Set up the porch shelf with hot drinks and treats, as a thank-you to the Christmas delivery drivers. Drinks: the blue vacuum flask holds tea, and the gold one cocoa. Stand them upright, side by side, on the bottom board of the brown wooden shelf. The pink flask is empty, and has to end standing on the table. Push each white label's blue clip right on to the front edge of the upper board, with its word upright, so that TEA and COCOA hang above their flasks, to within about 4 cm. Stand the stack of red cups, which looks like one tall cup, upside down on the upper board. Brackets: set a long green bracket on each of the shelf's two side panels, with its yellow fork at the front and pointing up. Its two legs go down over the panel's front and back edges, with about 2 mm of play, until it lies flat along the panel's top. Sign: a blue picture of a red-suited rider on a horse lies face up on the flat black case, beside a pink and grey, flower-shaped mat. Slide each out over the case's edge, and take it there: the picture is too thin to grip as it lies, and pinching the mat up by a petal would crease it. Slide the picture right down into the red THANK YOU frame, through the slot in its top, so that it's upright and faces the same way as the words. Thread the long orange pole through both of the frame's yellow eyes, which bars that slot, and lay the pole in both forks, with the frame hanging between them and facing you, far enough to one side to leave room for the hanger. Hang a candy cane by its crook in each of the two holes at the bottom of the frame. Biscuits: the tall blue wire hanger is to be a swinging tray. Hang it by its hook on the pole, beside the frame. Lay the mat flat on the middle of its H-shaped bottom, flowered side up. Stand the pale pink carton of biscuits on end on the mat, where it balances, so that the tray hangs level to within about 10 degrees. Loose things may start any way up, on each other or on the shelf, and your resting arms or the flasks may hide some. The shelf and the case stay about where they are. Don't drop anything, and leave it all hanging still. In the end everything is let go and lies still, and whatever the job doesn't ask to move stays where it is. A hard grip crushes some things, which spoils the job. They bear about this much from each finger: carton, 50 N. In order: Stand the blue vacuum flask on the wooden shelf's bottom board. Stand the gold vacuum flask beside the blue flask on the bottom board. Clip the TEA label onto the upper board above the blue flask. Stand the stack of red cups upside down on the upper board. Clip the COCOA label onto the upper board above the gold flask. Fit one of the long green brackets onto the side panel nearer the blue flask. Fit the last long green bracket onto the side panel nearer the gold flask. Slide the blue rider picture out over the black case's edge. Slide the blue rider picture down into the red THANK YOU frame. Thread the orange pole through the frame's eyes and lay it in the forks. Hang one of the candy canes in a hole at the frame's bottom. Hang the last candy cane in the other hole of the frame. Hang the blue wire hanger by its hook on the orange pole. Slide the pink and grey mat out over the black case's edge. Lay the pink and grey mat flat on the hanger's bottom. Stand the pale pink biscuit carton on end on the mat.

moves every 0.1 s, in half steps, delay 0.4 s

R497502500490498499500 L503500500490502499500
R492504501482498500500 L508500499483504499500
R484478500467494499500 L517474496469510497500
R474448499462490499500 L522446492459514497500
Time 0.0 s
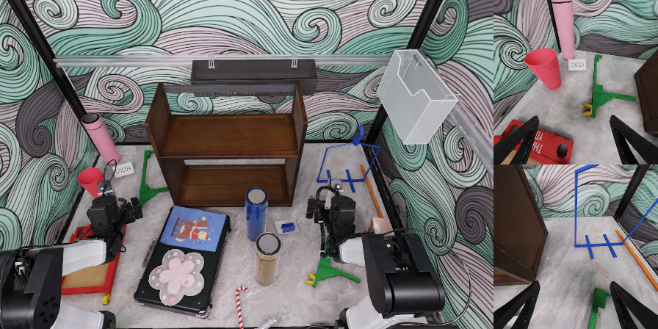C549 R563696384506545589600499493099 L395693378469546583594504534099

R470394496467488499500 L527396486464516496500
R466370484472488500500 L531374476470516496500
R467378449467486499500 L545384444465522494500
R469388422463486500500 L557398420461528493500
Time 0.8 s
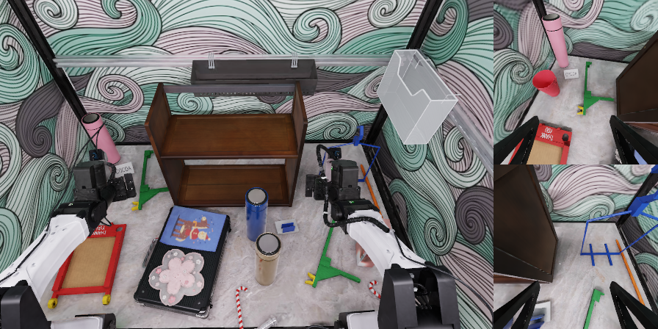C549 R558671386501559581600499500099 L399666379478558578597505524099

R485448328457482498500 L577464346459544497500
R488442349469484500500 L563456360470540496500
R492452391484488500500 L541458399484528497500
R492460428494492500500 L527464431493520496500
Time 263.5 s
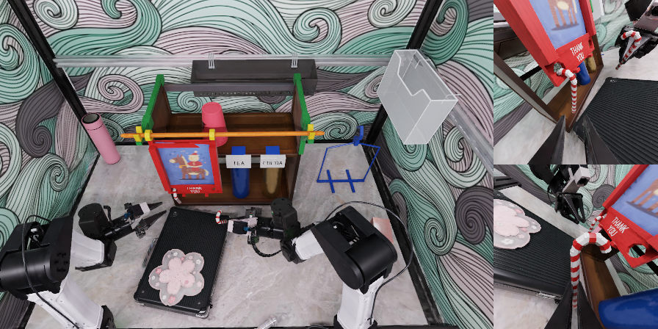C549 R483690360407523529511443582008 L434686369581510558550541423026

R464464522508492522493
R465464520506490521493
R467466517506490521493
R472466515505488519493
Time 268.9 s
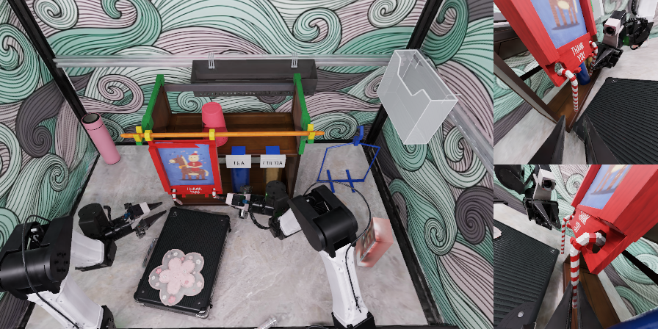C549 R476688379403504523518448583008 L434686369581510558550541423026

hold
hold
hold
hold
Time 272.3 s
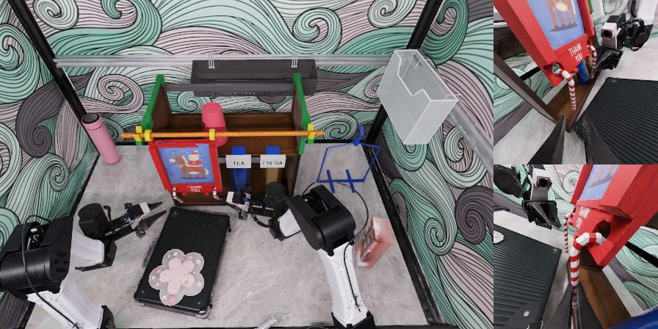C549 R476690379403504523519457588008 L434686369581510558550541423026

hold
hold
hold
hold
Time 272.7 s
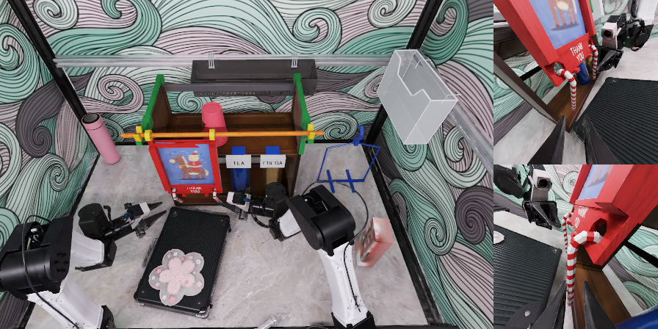C549 R476690379403504523519457588025 L434686369581510558550541423026

hold
hold
hold
hold
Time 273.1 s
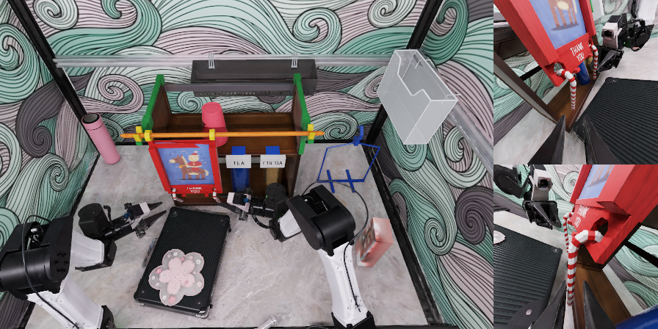C549 R476690379403504523519457588025 L434686369581510558550541423026

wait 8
R501498498
R504500498
R509498495
R514496493
R521492491
R526484491
R536478488507496504500
R543470484510494503500
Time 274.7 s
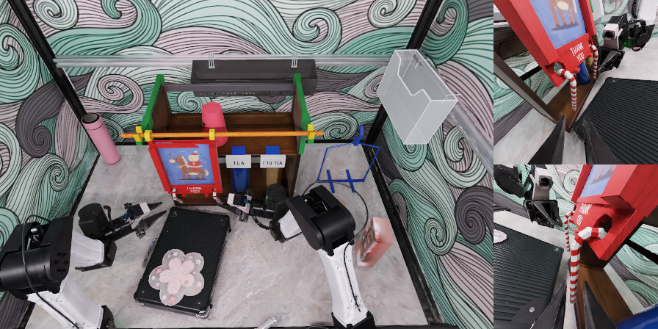C549 R477692378403505523519458589025 L434686369581510558550541423026

R563478490497504500500
R579490499485516496500
R608496499465538489506
R629502496448554485506
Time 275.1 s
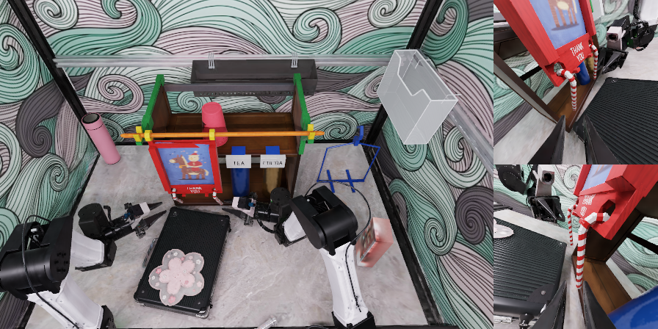C549 R481694376403507523519461590025 L434686369581510558550541423026

R647486487443568484506
R655474487445574485500
R658464492454576490505
R659464498461576493500
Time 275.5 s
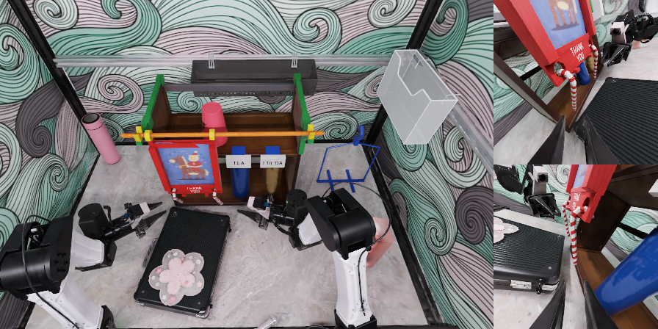C549 R495694374406513533528470591029 L434686369581510558550541423026

R655466515467574499505
R651466528473570501500
R648462548479564506505
R643448566488560508500
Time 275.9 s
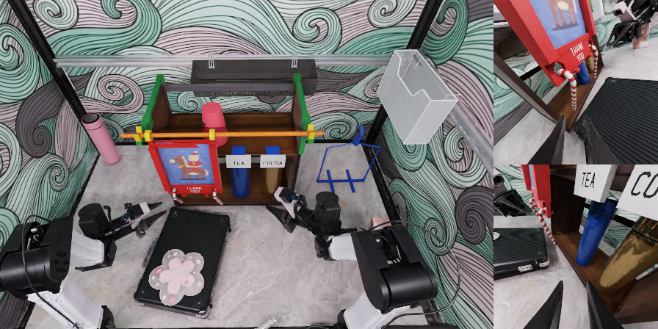C549 R519683373425525561559483579035 L434686369581510558550541423026

R643434578495556509500
R642430583499552510500
R648440585501552511500
R655446586501556514500
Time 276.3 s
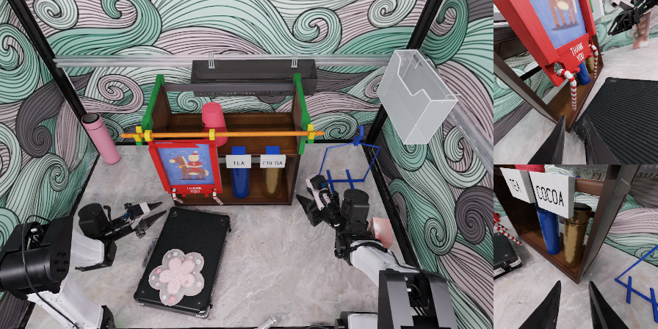C549 R543676378451532581583491554041 L434686369581510558550541423026

R645454583503554513500
R632454582505550512500
R591466566506534508500
R558476552506522505500
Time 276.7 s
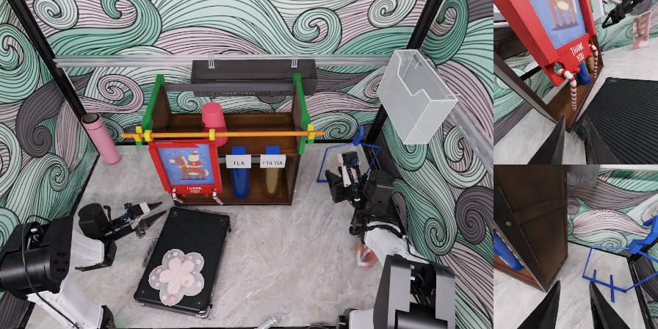C549 R566666391474529592596495529042 L434686369581510558550541423026

R530480530504512501500
R517474520506508500500
R512468513507506498500
R509472511507504498500
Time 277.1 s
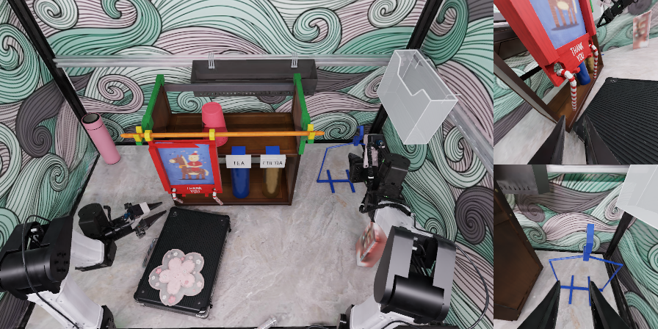C549 R584663403493529595600500507042 L434686369581510558550541423026

R511474509507504498500
R509474508507502498500
R506478508507502498500
R505484507
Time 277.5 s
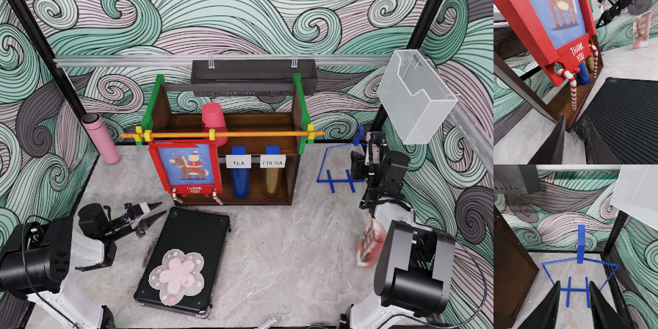C549 R586664405496529596600501504042 L434686369581510558550541423026

R503492503
R503496503
hold
hold
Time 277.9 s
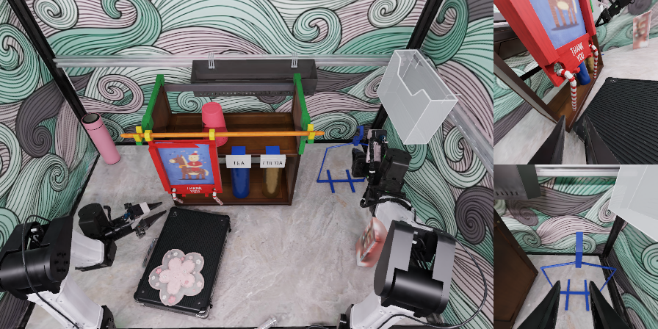C549 R587661406497527596600501503042 L434686369581510558550541423026

hold
hold
hold
hold
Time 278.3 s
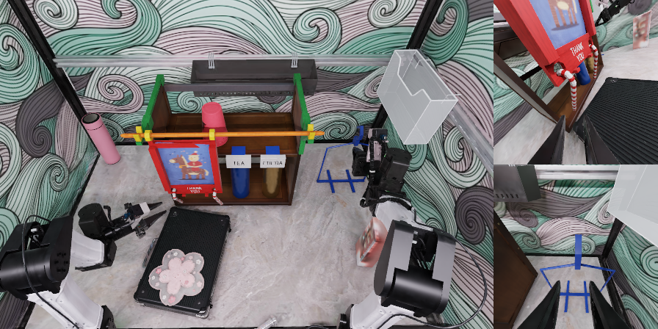C549 R587661406497526596600500503042 L434686369581510558550541423026

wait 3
R501500508
R503500515500502500500
R504504532
R505506546500504500500
R505512556
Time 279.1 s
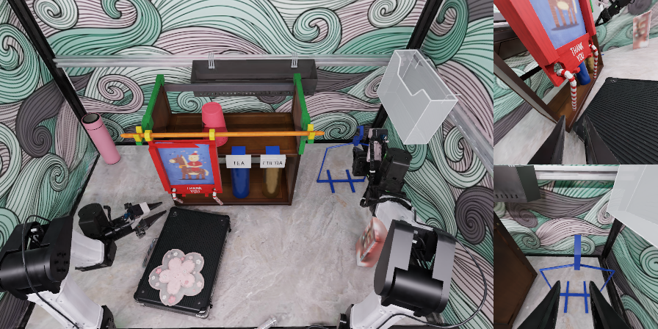C549 R587660406497526597600500503042 L434686369581510558550541423026

R497516560
R490514552
R488512542
R490506528
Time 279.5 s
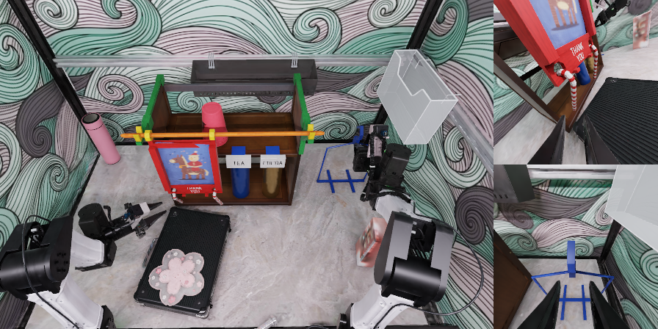C549 R589661412499526597600500501042 L434686369581510558550541423026

R492502519
R492500509
R491500505
R490500502
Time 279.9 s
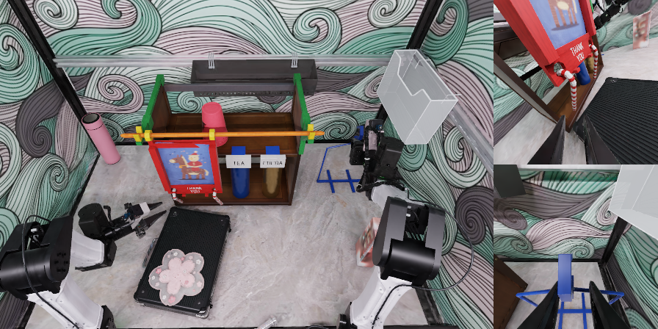C549 R590664420500527596600500500042 L434686369581510558550541423026

R490500502
R490500502
R490500502
R493502502
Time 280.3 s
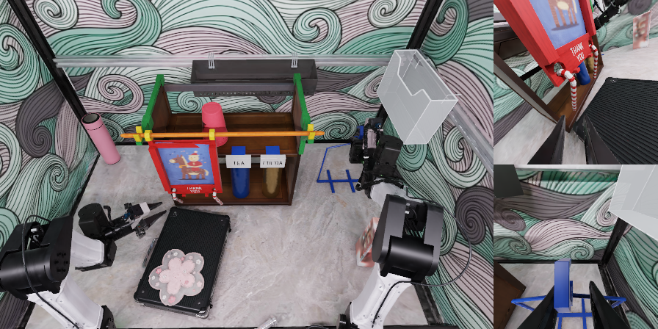C549 R590664421500526597600500500042 L434686369581510558550541423026

hold
hold
R500502500500500500460
R500502500500498500460
R500502500500498500480
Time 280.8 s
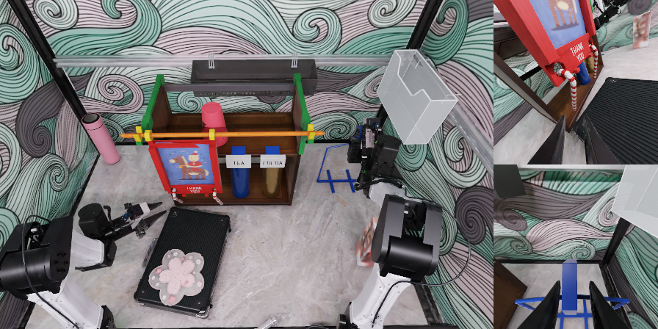C549 R588664422499526597600500501042 L434686369581510558550541423026

R500502500500498500489
R501500498500500500489
R501500498500500500489
hold
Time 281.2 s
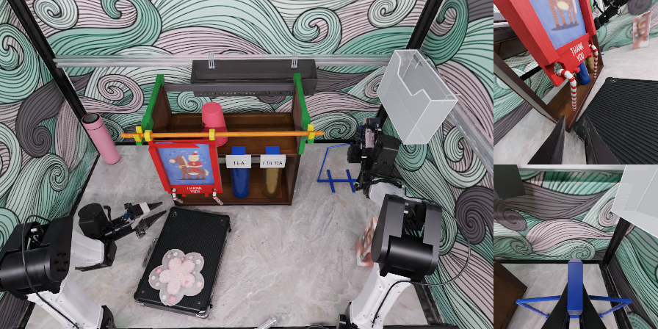C549 R588664422499526597600500501012 L434686369581510558550541423026

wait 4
R500498500
R500494500
R500488500
R500482500
R500476500
R500470500
R501464498
R500460497
R500456497
R498454496
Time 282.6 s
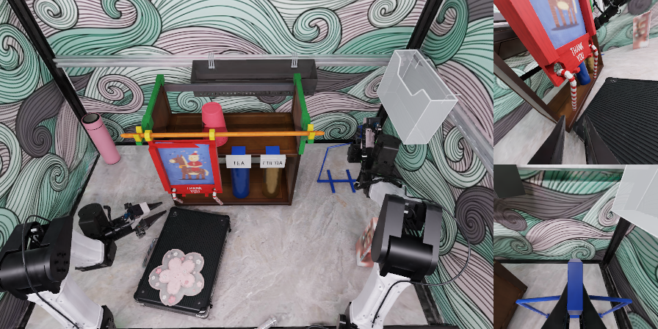C549 R588664422499527596600500501012 L434686369581510558550541423026

R498450493
R498452490501502498490
R496452486498504499490
R494450482497506497490
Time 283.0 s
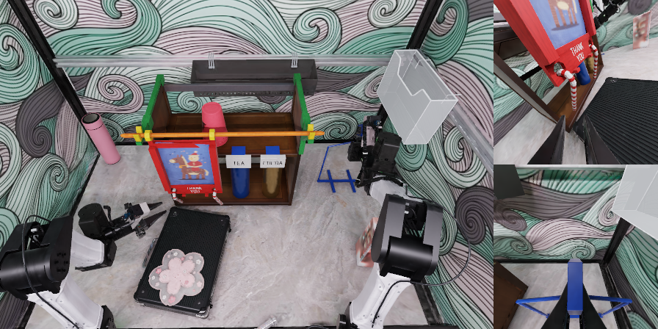C549 R589663422499528596600501501012 L434686369581510558550541423026

R491448479497508497490
R488452477495508496490
R488454474494508498490
R489458470494510498490
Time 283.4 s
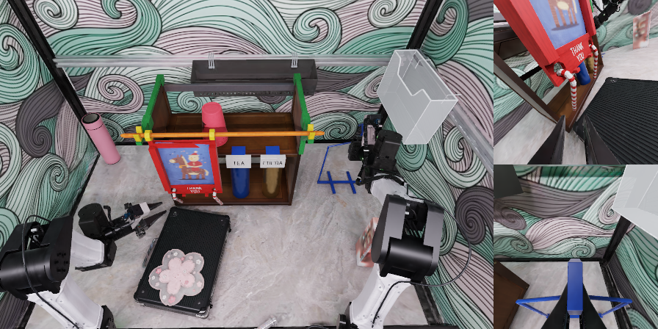C549 R589663422500531595600502500012 L434686369581510558550541423026

R488458464493512499490
R487458460493512499490
R486460454493512499490
R484464447492514501490
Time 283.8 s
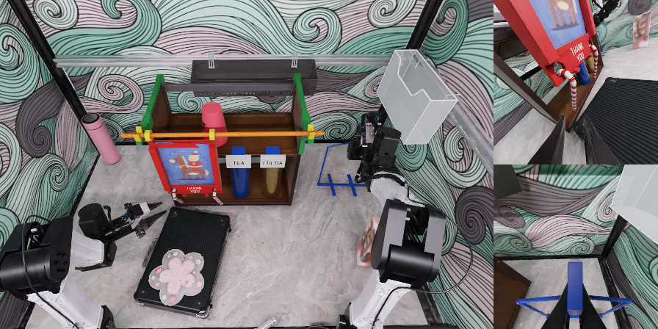C549 R587661420503536593600501497012 L434686369581510558550541423026

R484470442492516501490
R480478431492518504490
R479486422491520505490
R474488410492520509490
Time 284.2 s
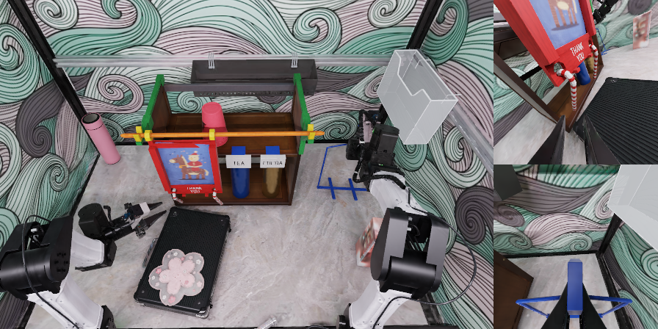C549 R586658415507540591600500492012 L434686369581510558550541423026

R470484402495522509490
R464486391498522514490
R460488386500522516490
R457500380499524520490
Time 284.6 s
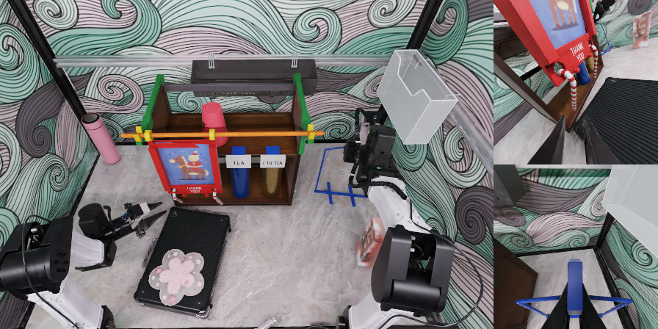C549 R582654407513543589599501485012 L434686369581510558550541423026

R455512376496524523490
R451520378494524526490
R451524381491524526490
R448512391489522525490
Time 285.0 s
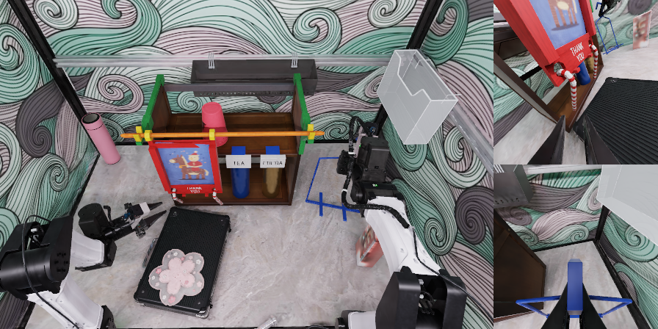C549 R574651392517544588597507478012 L434686369581510558550541423026

R447502398486520522490
R448482409489518517490
R449458418490516512490
R450428432500510506490
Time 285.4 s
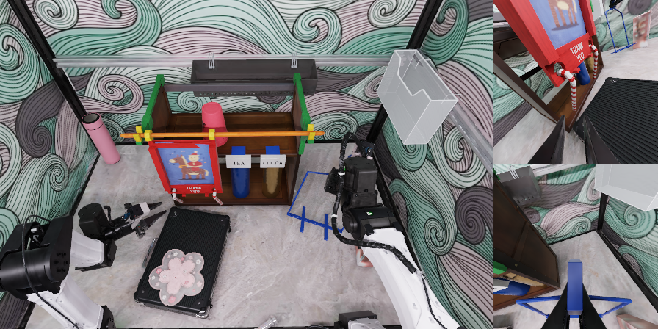C549 R563650375516546587594518473012 L434686369581510558550541423026

R452416442504508501490
R447412458512502489490
R439410470515498482490
R420404483527492471490
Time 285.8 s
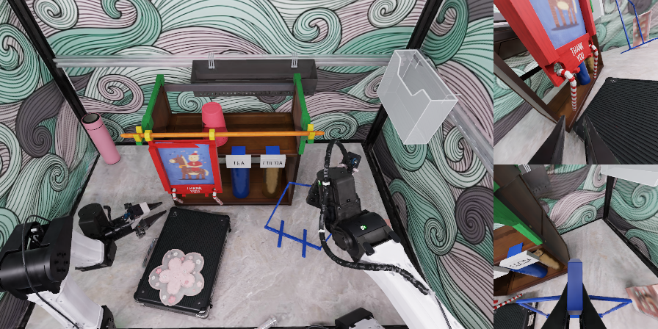C549 R549646363511551585593526472012 L434686369581510558550541423026

R406398494537488463490
R391420502538482458490
R380438509536478457490
R414466524525484467490
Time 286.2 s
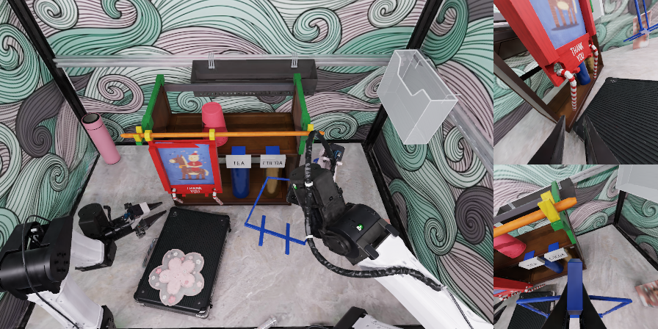C549 R533631358505545589595526482012 L434686369581510558550541423026

R448480537518492476490
R493480539512504486490
R516482534509510492490
R519480521508508496490
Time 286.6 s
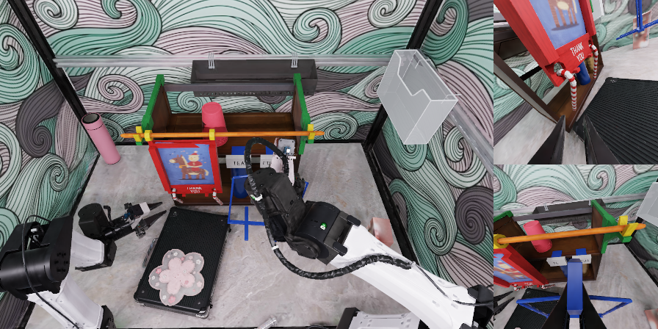C549 R511624358497532595600509500012 L434686369581510558550541423026

R516478509506506500490
R512480502506504500490
R510482501
R511484499
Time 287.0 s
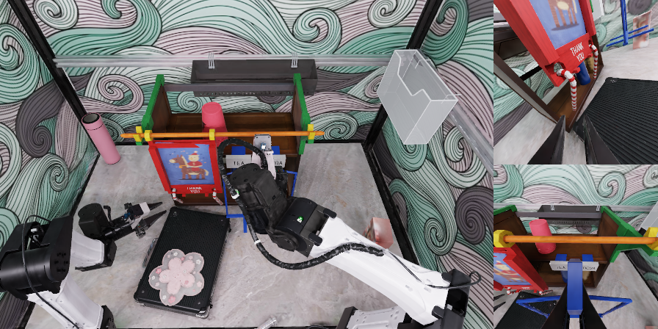C549 R507625363499529596600500502012 L434686369581510558550541423026

R511484499
R511484499
R510486501
R508488499
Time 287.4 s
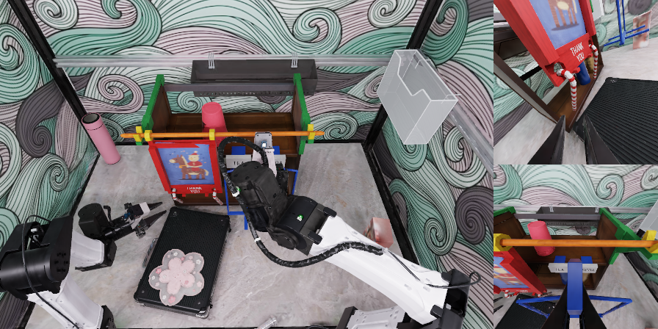C549 R507624364499528596600500501012 L434686369581510558550541423026

R507494498
R504496498
R503496497
R503496497
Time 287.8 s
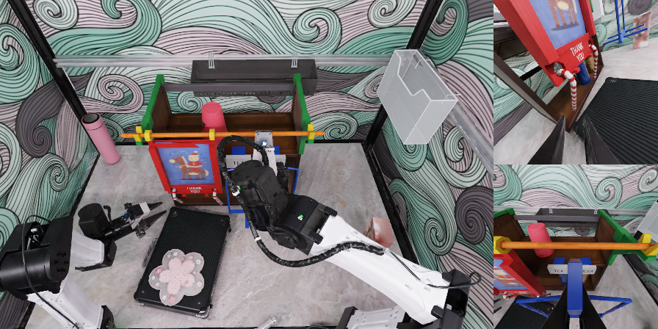C549 R508623364500527596600499500012 L434686369581510558550541423026

R501498498
hold
hold
hold
hold
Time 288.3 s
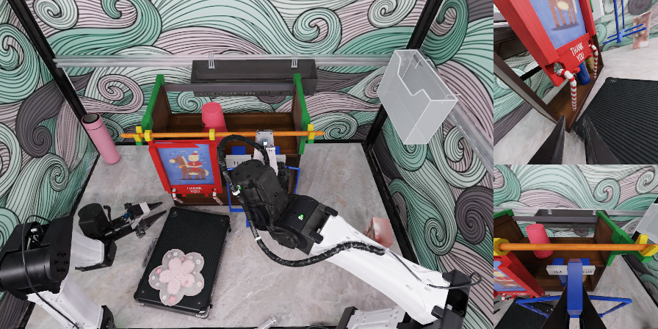C549 R508623364501526597600499499012 L434686369581510558550541423026

R498500506
R497500510499498502490
R494496523
R489496535500494503490
R484500544499494502490
R480510549498492499490
R477514549497492497490
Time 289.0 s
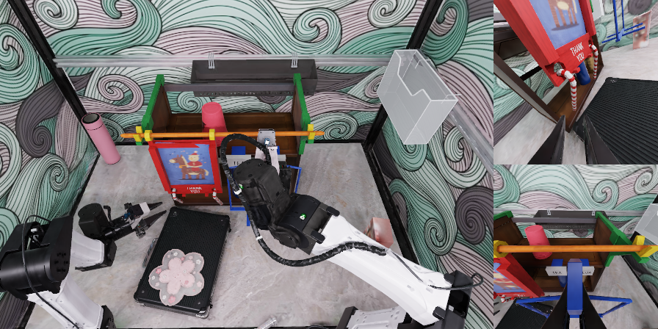C549 R509622365502526597600500498012 L434686369581510558550541423026

R479514547497492497490
R480516543496492499490
R479518537497492500490
R478526526497492500490
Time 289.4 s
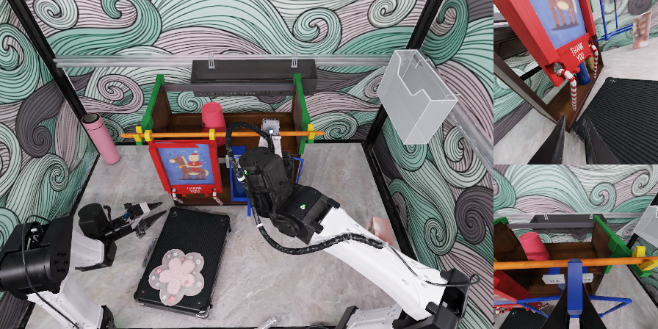C549 R511620371503524597600501497012 L434686369581510558550541423026

R477534518497492500490
R480540512496492499490
R481550510495494496490
R485548508494494495490
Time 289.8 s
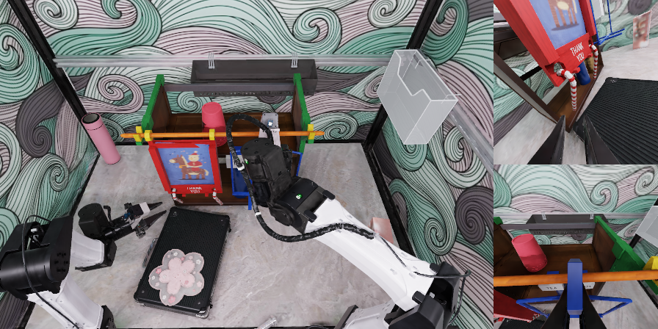C549 R511621377503525597600501496012 L434686369581510558550541423026

R484542507495494496490
R485532506495494496490
R486528507494494498490
R488526505494494498490
